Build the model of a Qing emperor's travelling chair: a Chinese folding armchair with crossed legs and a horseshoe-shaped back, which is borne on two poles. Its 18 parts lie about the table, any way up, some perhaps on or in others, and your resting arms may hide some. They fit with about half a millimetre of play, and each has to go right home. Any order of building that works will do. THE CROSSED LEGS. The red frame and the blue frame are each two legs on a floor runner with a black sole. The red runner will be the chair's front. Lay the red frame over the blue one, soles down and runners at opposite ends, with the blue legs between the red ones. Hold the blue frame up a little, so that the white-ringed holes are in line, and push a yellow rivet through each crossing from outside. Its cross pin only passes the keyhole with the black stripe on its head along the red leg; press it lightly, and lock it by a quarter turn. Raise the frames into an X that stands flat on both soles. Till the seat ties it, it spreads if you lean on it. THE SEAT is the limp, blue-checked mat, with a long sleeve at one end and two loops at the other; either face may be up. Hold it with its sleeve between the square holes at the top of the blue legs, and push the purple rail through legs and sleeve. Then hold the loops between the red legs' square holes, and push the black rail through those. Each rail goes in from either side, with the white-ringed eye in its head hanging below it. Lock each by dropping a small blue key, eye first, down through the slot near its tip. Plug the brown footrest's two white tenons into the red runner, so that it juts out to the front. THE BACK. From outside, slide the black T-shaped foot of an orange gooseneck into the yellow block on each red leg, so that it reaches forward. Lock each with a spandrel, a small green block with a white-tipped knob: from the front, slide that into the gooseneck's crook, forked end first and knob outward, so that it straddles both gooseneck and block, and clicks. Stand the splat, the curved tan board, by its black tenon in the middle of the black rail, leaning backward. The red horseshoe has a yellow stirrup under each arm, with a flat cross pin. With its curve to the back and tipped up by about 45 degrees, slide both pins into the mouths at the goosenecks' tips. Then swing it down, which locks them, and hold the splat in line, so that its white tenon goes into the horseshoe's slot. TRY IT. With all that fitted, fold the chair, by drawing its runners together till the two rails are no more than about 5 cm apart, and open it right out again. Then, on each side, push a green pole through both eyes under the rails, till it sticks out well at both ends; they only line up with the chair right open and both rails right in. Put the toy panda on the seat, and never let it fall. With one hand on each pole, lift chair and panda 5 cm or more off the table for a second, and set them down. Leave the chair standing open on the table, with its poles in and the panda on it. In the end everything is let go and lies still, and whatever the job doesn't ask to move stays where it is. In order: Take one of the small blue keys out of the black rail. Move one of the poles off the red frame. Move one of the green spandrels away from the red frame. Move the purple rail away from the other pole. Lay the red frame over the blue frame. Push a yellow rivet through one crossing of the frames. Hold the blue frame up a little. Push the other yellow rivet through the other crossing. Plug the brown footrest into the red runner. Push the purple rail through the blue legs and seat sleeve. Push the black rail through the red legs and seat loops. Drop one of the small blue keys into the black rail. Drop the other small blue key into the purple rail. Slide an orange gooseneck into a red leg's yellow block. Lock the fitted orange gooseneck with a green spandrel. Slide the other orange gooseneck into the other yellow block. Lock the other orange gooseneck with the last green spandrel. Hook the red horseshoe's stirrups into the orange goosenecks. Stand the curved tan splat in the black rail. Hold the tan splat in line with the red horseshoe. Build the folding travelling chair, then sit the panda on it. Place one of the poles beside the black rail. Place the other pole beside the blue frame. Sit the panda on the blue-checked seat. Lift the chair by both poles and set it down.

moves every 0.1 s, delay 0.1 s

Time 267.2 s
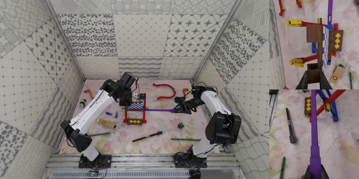C551 R570676346430571498503505600016 L493650352526590536497538408021

R497500499
hold
hold
hold
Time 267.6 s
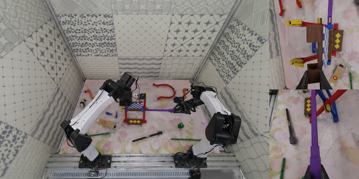C551 R569676346430571498503505600016 L493650352526590536497538408021

hold
R496501499
R493500500
R492500500
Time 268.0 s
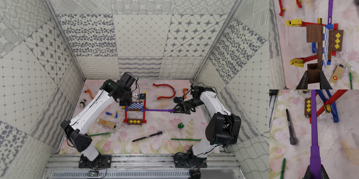C551 R568676346429571498503506600016 L493650352526590536497538408021

R491500501
R491501500
R491501500
R491501500
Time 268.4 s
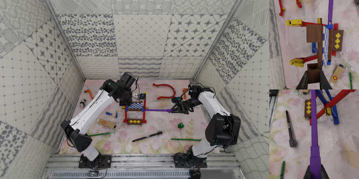C551 R565676346429571498503505600016 L493650352526590536497538408021

R491500501
R494500501
R494500501
R494500501
